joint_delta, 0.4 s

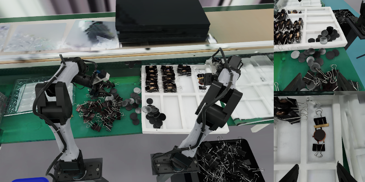R joints -38 110 85 -37 -17 -28, 399 -478 124, 53 -4 -84, -9 -100 -1, 61. L joints -2 118 96 -83 60 106, 348 70 174, -16 -86 -49, -98 18 2, 57. Camera -143 -45 877, 56 -3 -83, -7 -100 -2

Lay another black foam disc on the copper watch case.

R496476481490496483501 L500500500500500500501
